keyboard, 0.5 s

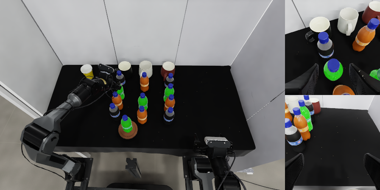R 272 713 222, 5 48 88, 100 -5 -3, 99. L -166 719 529, 29 72 63, 91 0 -42, 51. Camera 912, -2 85 52, 100 2 0

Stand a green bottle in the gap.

L> d5 f30 w11
